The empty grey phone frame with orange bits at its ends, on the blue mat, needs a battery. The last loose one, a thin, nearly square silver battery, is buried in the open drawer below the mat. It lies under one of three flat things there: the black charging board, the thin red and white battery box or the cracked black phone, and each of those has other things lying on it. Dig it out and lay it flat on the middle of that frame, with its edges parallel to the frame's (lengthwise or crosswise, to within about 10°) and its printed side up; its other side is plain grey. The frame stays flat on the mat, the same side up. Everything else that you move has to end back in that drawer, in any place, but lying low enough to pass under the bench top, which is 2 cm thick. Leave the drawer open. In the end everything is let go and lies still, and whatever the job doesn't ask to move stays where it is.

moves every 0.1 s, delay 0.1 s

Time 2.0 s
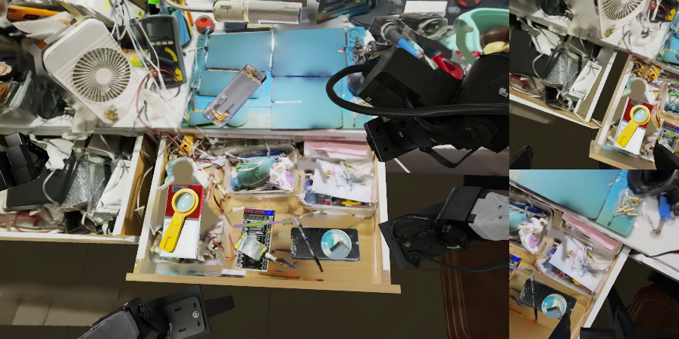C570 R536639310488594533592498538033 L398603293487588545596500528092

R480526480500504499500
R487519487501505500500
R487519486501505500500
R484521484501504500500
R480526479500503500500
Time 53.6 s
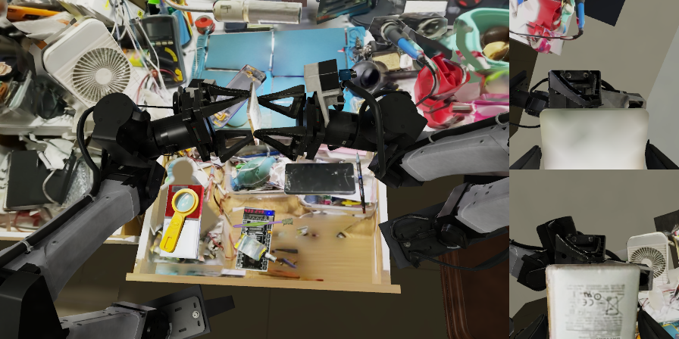C570 R485616313403477513506530595068 L484614315598500521493405532078

R500497500501500500460
R499497499
R499497500
R500497500
R500497500
R500497500
R500497500
R500497500
R500497500
R500497500
R499497500
R499497500
R499498500
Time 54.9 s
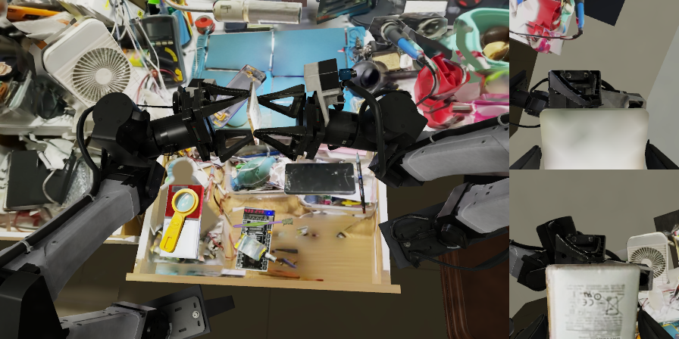C570 R485616313403478513506530595068 L484614315598500521493405532078

R500498500
R500498499 L500500500500500500514
R500498499 L500500500501500500514
R500498499 L500500500500500500512
R500495499 L500503500
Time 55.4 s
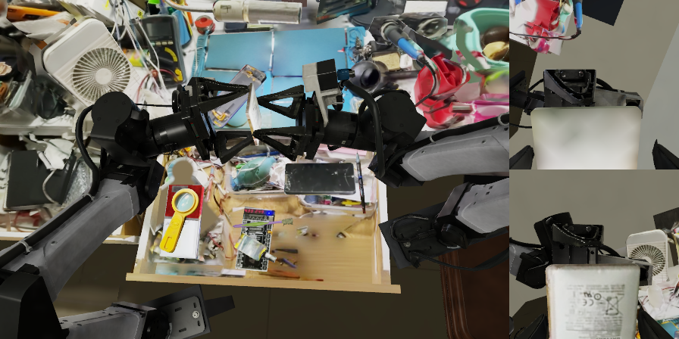C570 R485617313403479513506531595068 L484613315598500521493405531091

R500495499 L500502500
R501495500 L500502500
R501495500 L489499496501500500500
R500495499 L477496492
R504498503502501499490 L464497489
R509501507502501496490 L460504486499501501500
R509499506502501497490 L471516486495503501500
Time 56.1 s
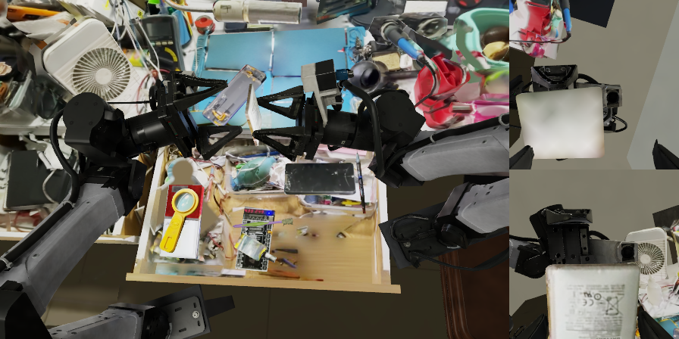C570 R485618314403482514507531595068 L476608315597498524492403524091

R501496513502502494490 L478521485494504501500
R491500521501503488490 L481521485494504501500
R486502528501504485490 L487521489493503500500
R486498530504505485490 L494523493493503500500
R486503530503505484490 L500523495492503500500
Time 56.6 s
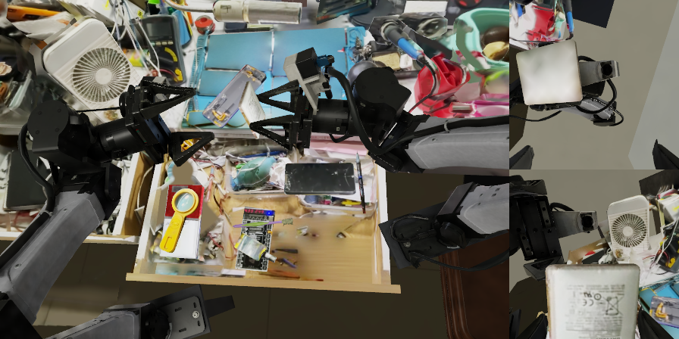C570 R483626321402505517518535592068 L466608312597498523493403524091

R485507532503505483490 L500523497491502500500
R484509535503506483490 L500522498492501500500
R485513537502506481490 L500520498494501500500
R485512538502507481490 L500520498494501500500
R484510539503507482490 L500520499493501499500
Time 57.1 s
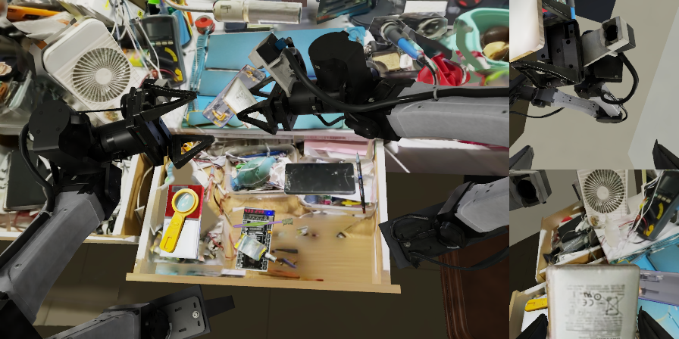C570 R477635331409537519532533589068 L466609311598499521493403525091

R484511539503506482490 L500520499493500499500
R484513538502506481490 L499522499491500499500
R483515537501506480490 L499524499489500499500
R482515537501506480490 L499523500490500500500
R482515537502505480490 L500523500490500500500
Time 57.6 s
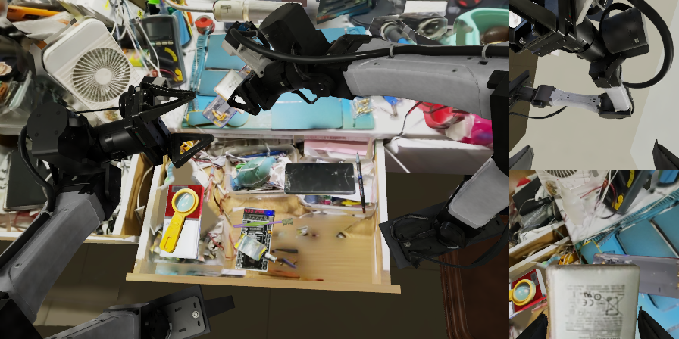C570 R473644343428566522548525584068 L466608311598498521493403524091

R482516536502505480490 L500521499493500500500
R481518534501505480490 L500518499495500500500
R481520532501505480490 L500518499494500500500
R485513523502503488490 L500518499494500500500
R489515517503503489490 L500518499494500500500
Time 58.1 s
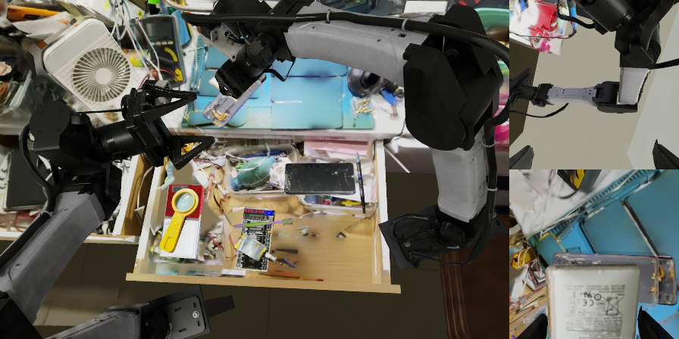C570 R468653355453586522559512580068 L466609311598499521493404526091

R492516512501502488490 L500518499494500499500
R490519511501502488490 L500517499494500499500
R492517508501502492490 L500520499492500499500
R494515506501502493490 L500523500490500499500
R495511504501502494490 L500523500490500500500
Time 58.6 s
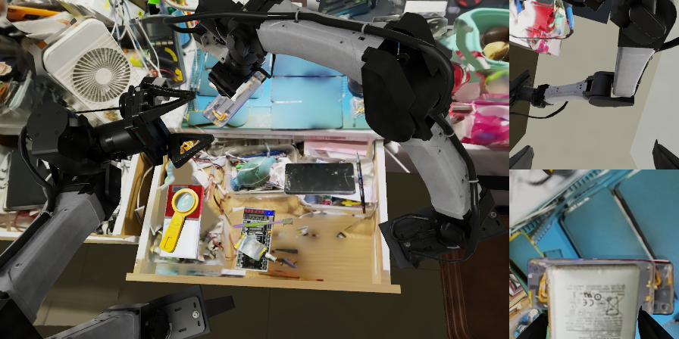C570 R466660359468592521562504578068 L466608311598498521493403523091

R494511504501502494490 L500523500490500500500
R495513502501502494490 L500521499493500500500
R497512500500502496490 L500518499495500500500
R498511499500502497490 L500518499494500500500
R499510498500502498490 L500518499494500500500
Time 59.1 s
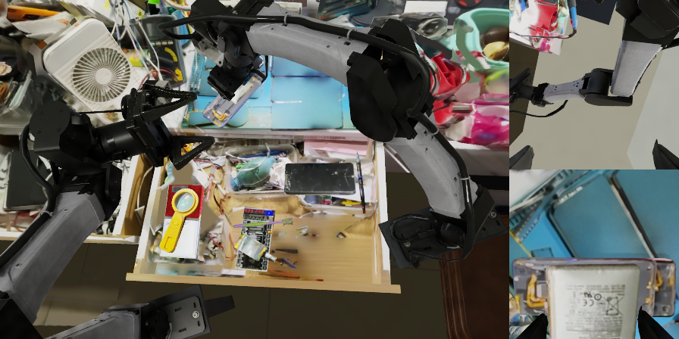C570 R466663359475595520563500578068 L466609311598499521493404526091

R499510498 L500518499494500500500
R499510498 L500517499495500500500
R499510498 L500517499494500499500
R499510498 L500517499494500499500
R499510498 L500519499492500499500
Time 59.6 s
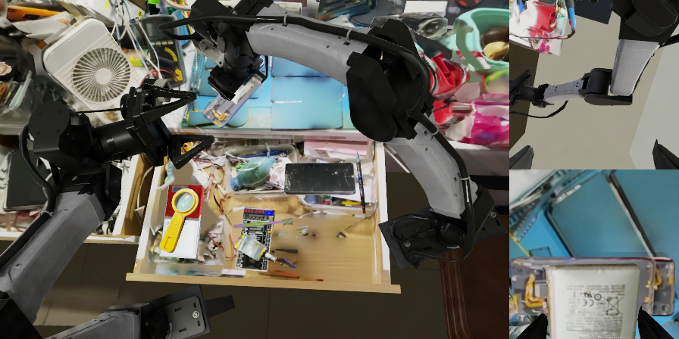C570 R467663359475595520563500578068 L466608311598499521493403523091

R499510498 L500522500490500499500
R499510498 L500522500491500500500
R499510497 L500523500491500500500
R500509497 L500521499492500500500
R499507498 L500519499494500500500
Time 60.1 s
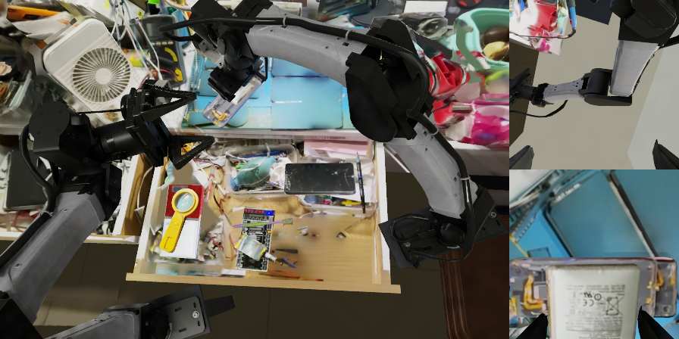C570 R467664359476595521564499577068 L466609311598499521493404526091

R499505500 L500519499494500500500
R499505500 L500519499494500500500
R499505500 L500518499493500499500
R499505500 L500518499493500499500
R499505500 L500520499492500499500
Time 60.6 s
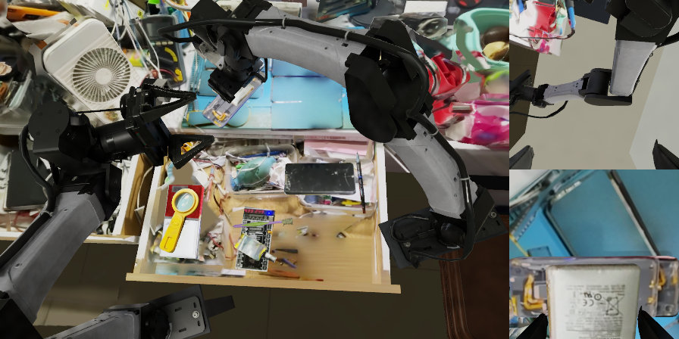C570 R467665359476595521564499577068 L466608311598499521493403523091

R499505500 L500522500490500499500
R499504500 L500523500490500500500
R499502500 L500523500490500500500
L500521500493500500500
L500518499495500500500
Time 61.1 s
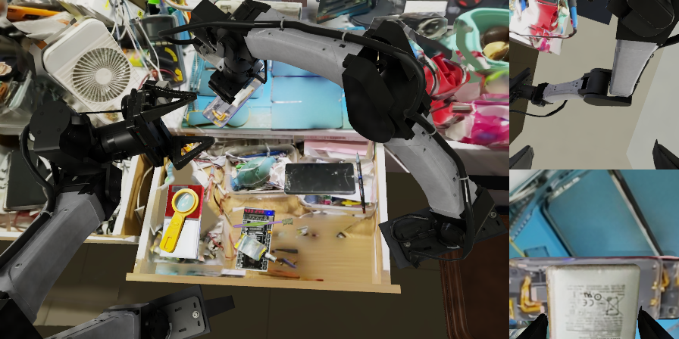C570 R467666359477595520564499577068 L466609311598499521493404527091

L500518499494500500500
L500518499495500500500
R500505500499500499490 L500518499494500500500
R500510501 L500518499494500500500
R500513502 L500517499494500499500
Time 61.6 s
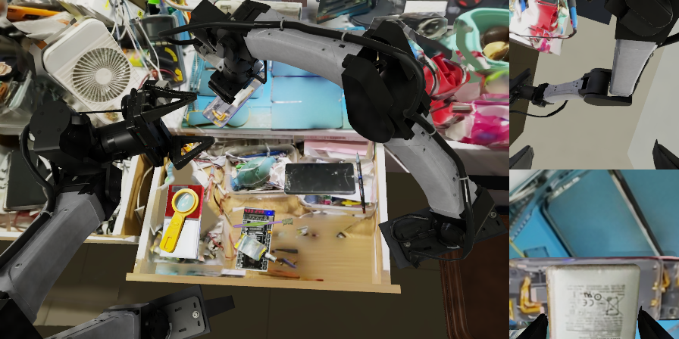C570 R467667359477595520564499577068 L466609311598499521493404526091

R499510502 L500517499494500499500
R501508501499500499490 L500519499492500499500
R503511500 L500522500490500499500
R503512500 L500522500491500500500
R503511500 L500523500491500500500
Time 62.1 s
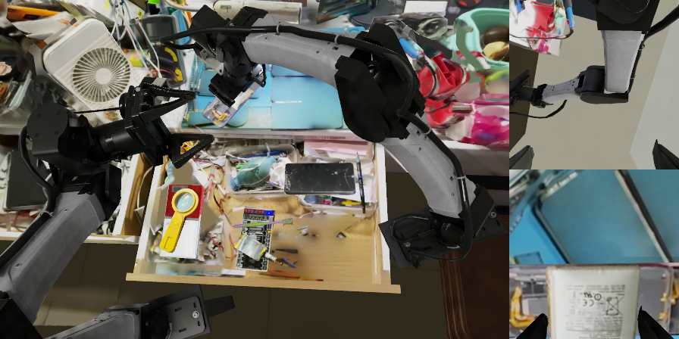C570 R466671359477595520564499577068 L466608311598498521493403524091

R504509499 L500521500492500500500
R504508499 L500519499494500500500
R504505499 L500519499494500500500
R503504499 L500518499494500500500
R503504499 L500518499493500499500
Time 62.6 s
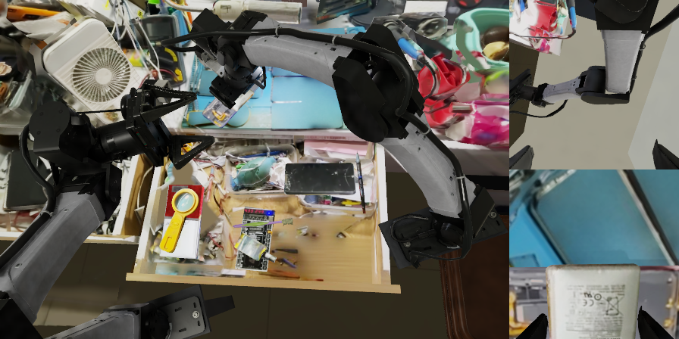C570 R466672359477595520564499577068 L466609311598499521493404525091

R503504499 L500518499493500499500
R503504499 L500520499492500499500
R503504499 L500522500490500500500
R504504499 L500523500490500500500
R503504500 L500520500493500500500
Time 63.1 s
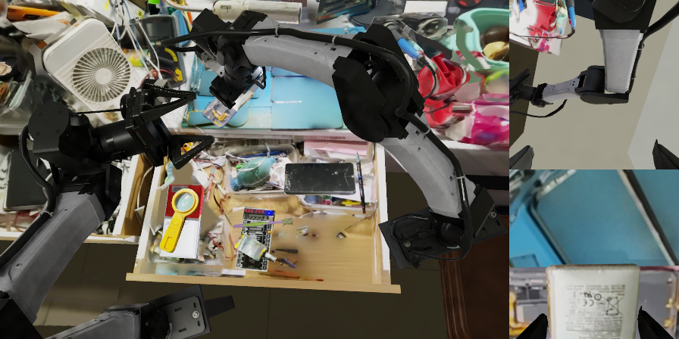C570 R466672359478595520564499577068 L466609311598499521493404526091

R503503500 L500517499496500500500
R503502500 L500517499495500500500
R503502500 L500517499495500500500
R503502500 L500517499495500500500
R503502500 L500517499494500500500
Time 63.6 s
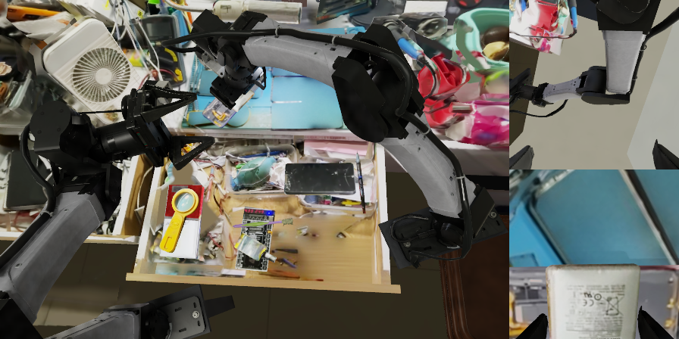C570 R466673359478595520564499577068 L466609311598499521493404526091

R503502500 L500517499494500499500
R503502500 L500516499495500499500
R503502500 L500517500493500499500
R503502500 L500519501491500499500
R503502500 L500518501491500500500
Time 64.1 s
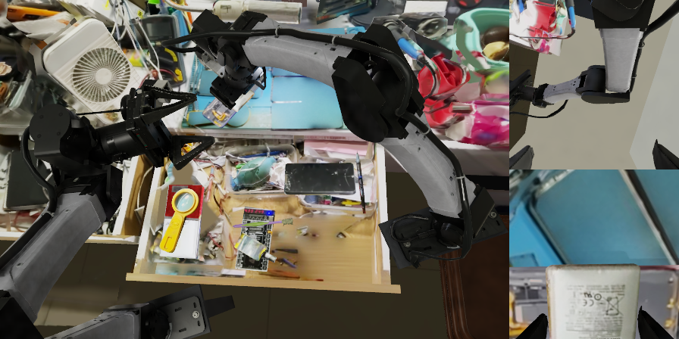C570 R466673359478595520564499577068 L466609311598499521493403524091

R503502500 L500518500492500500500
R502502500 L500515500495500500500
R502502499 L500512500497500500500
R502502499 L500512500496500500500
R502502499499500499525 L500512500496500500500
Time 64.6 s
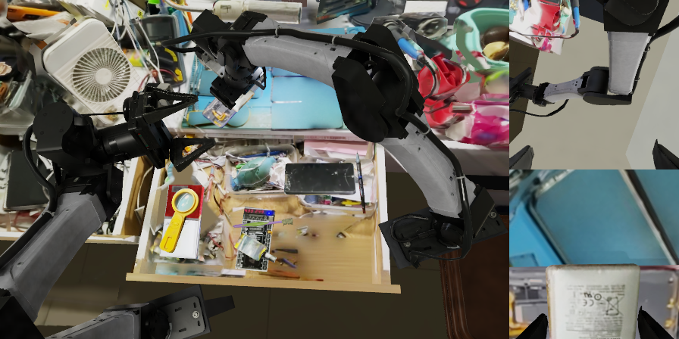C570 R466673359478595520564499577068 L466611311598499521493404528091

R502502499499500499525 L500512500496500500500
R502502499499500499520 L500512500496500500500
R502502500 L500512500496500499500
R502502500 L500512500496500499500
R501502500 L500514500493500499500
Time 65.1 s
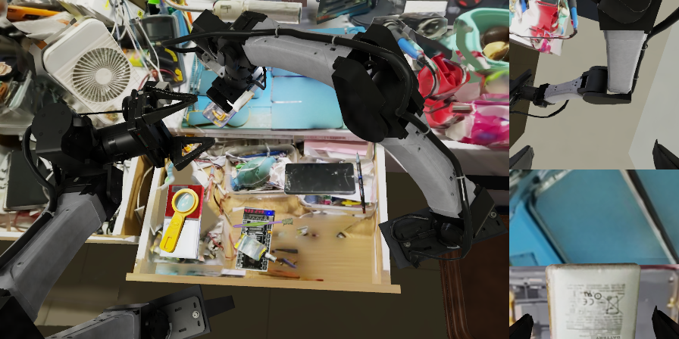C570 R466673359478596520564499577091 L466609311598499521494403524091

R498481502501500502500 L500518500490500499500
R495460504503500504500 L500518500491500500500
R493449505503500504500 L500518500491500500500
R492444507503500504500 L500514500495500500500
R493451506503500504500 L500511500
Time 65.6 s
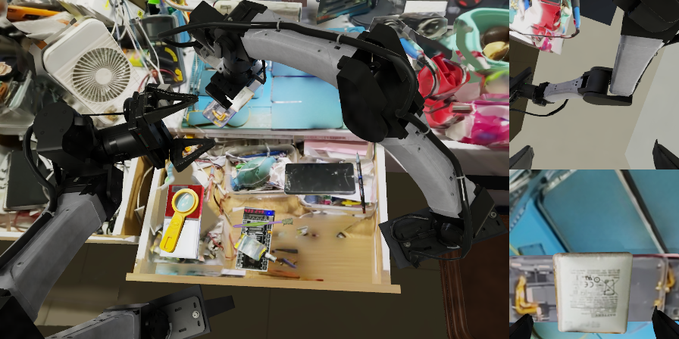C570 R467665358480596518564499577091 L466611311598499521493404528091

R494464506503500504500 L500511500497500500500
R498486502501500501500 L500511500497500500500
R500499501499500499500 L500511500497500500500
R501504500 L500511500496500500500
R500502501 L500511500496500500500
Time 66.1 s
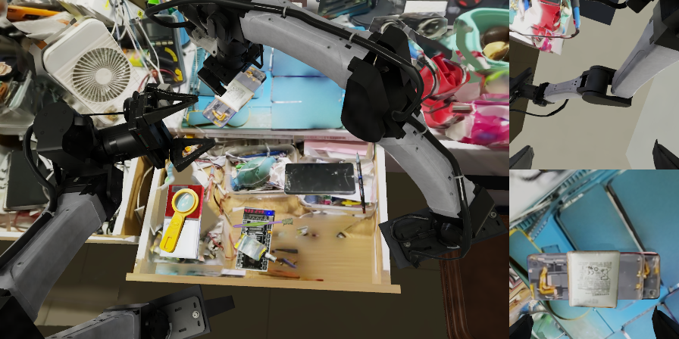C570 R466656359478596519564499577091 L466611311598499521493404528091

L500511500496500499500
L500510500496500499500
R499497501 L500512500494500499500
R499496501 L500514500492500499500
R499496500 L500514500493500500500
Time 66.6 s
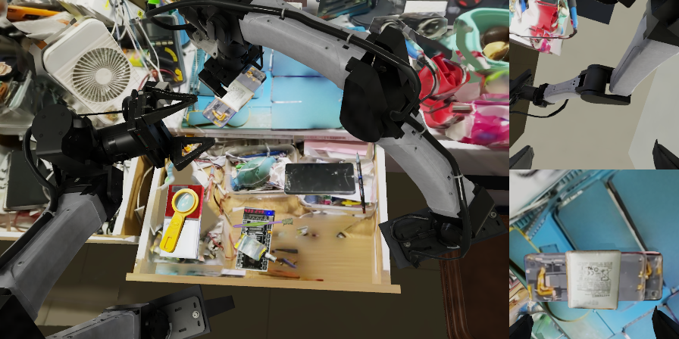C570 R466657359479596519564499577091 L466610311598499521493403525091

R499496500 L500514500493500500500
R499496501 L500512500495500500500
R500497501 L500509500
R499497501 L500509500497500500500
R499497500 L500509500497500500500
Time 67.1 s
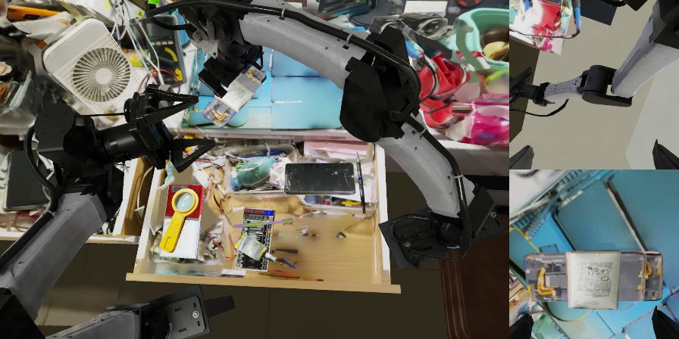C570 R466657359479596519564499577091 L466611311598499521493404528091

R500496500 L500509500497500500500
R500496501 L500509500496500500500
R500495501 L500509500496500499500
R499495501 L500508500497500499500
R499495501 L500510500495500499500
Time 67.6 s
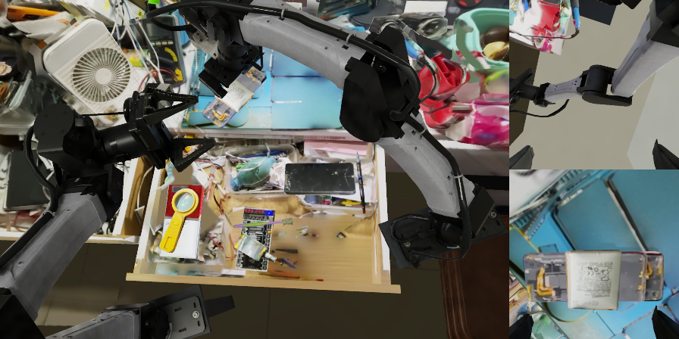C570 R466657359479596519564499577091 L466610311598499521493404526091

R499495501 L500514500492500499500
R499495501 L500514500493500500500
R499495500 L500514501493500500500
R499495500 L500512501495500500500
R499495501 L500509500
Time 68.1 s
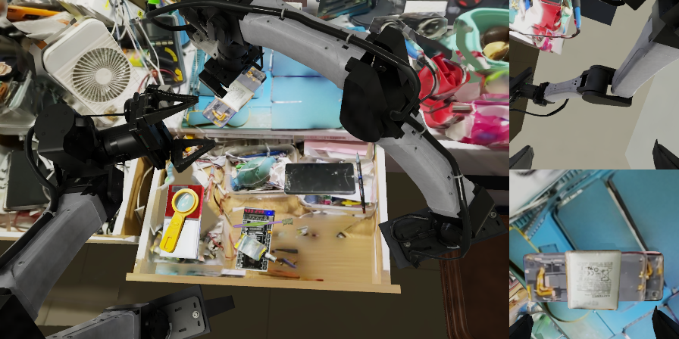C570 R466657359479596519564499577091 L466611311598499521493404528091

R499495501 L500509500497500500500
R499495501 L500509500497500500500
R499495500 L500509501497500500500
R499495501 L500509501496500500500
R499495501 L500509500496500499500
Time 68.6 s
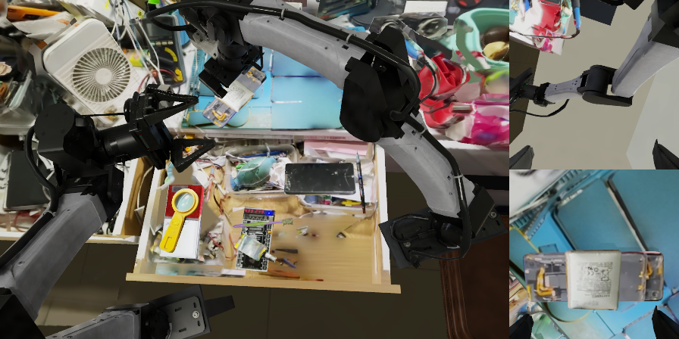C570 R466657359479596519564499577091 L466611311598499521493404528091

R499495501 L500508500497500499500
R499495501 L500510500495500499500
R499495501 L500514500492500499500
R499495501 L500514501492500500500
R499495501 L500514501493500500500
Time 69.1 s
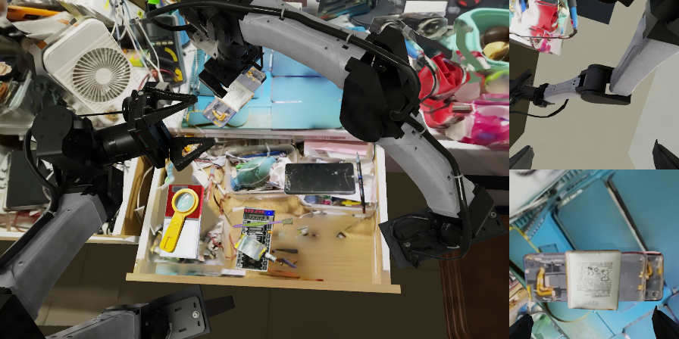C570 R466657359479596519564499577091 L466610311598499521493404526091

R499495500 L500511501496500500500
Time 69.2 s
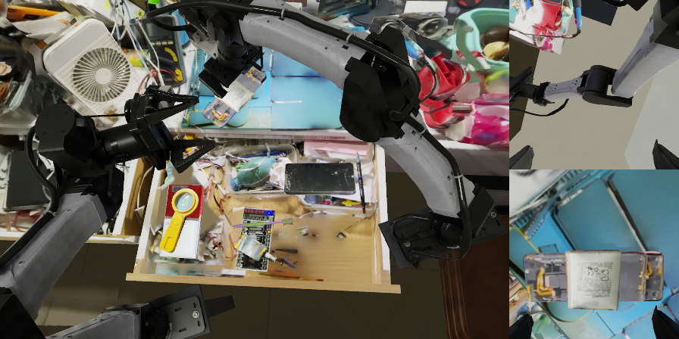C570 R466657359479596519564499577091 L466612311598500521493405529091

done
